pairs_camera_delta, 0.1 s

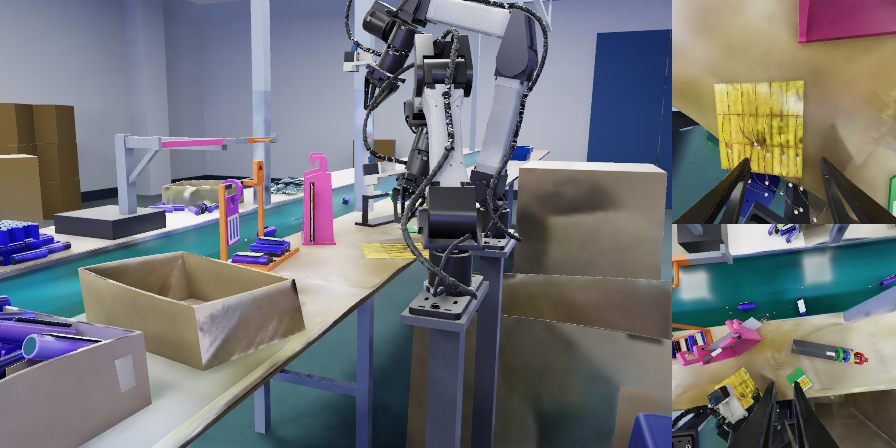R 80 -278 1337, -43 82 38, 49 -15 86, 20. L 140 -13 1202, -32 95 -2, -8 -1 100, 73. Camera 258, 0 -98 -18

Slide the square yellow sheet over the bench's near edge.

R: position x=+0 y=-3 z=-1 rotation rx=+0.4 ry=-0.1 rz=+0.4 grip=-1 | L: position x=+0 y=+3 z=-5 rotation rx=-1.7 ry=+0.3 rz=+0.7 grip=+2
